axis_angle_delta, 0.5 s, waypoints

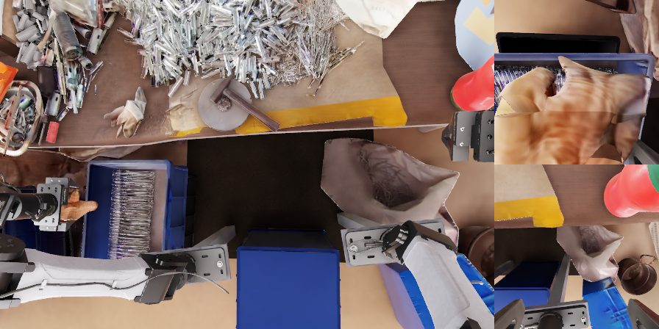R 188 -331 200, 19 -3 -98, -13 -99 1, 91. L 188 561 -67, 0 1 -100, 99 -17 -1, 87. Camera 146 -23 699, 10 11 -99, -14 -98 -13

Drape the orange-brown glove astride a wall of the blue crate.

right position: 0.0 0.0 0.0; gripper: 9.2
left position: 0.2 1.8 0.0; rotation: 0.83 -0.24 0.50 5.3; gripper: 8.4
